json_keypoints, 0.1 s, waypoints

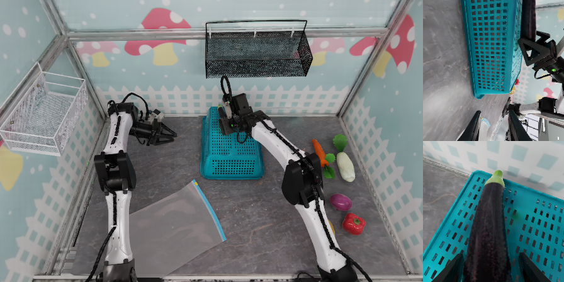R 586 -18 121, 64 26 -72, 38 -92 1, 63. L 507 207 128, 5 -90 -43, -1 -43 90, 31. Camera -121 48 887, 63 0 -78, 0 -100 0
{"right": {"points": [509.0, -49.3, 207.9, 569.9, 19.8, 120.6, 601.7, -56.6, 121.5]}, "left": {"points": [501.1, 314.7, 179.4, 507.3, 195.6, 150.9, 507.7, 217.5, 104.9]}}

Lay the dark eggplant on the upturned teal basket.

{"right": {"points": [505.8, -48.6, 216.9, 565.9, 23.1, 130.7, 599.2, -54.1, 130.8]}, "left": {"points": [500.1, 314.5, 176.3, 504.2, 194.9, 149.1, 503.1, 216.6, 102.5]}}
